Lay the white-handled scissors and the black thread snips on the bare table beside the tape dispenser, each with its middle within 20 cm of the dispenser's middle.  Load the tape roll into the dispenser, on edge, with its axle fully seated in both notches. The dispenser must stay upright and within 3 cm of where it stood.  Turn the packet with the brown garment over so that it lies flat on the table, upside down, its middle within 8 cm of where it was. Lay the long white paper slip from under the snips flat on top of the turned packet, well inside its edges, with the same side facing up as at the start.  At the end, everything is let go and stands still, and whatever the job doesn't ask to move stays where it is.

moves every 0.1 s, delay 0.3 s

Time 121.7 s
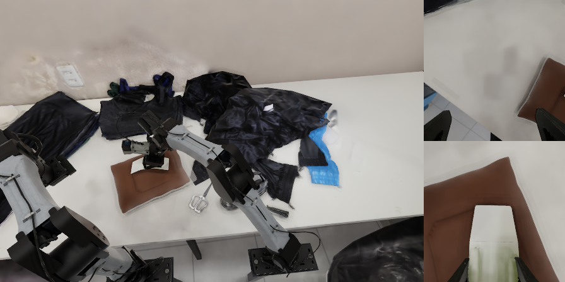C555 R434690359444583497492499600047 L378661326477595522569500572089

R496516490497495501490
R496515490497495501490
R497513489497495501490
R497511490497495501490
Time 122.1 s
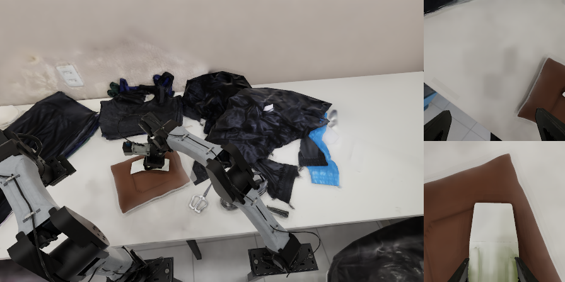C555 R434692359444583497492498600047 L378661326477595522569500572089

R497509489496495501490
R496506490497495501490
R496506490497495501490
R496506491497495501490
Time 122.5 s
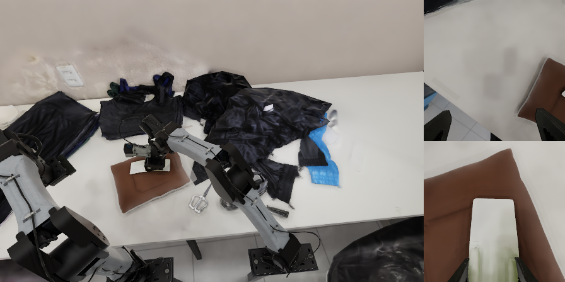C555 R434694359444583497492499600047 L378661326477595522569500572089

R496506492497496501490
R497506493498497500490
R498505496
R499501498
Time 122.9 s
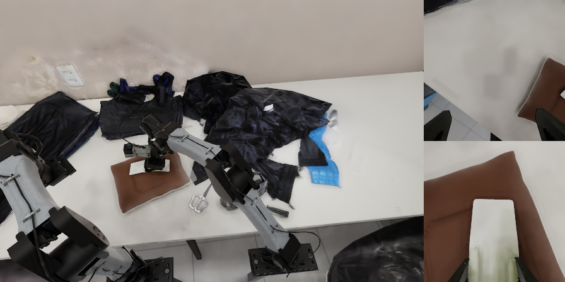C555 R433695358443582494490500599047 L378661326477595522569500572089

hold
R500498501
R500498502
R500498502
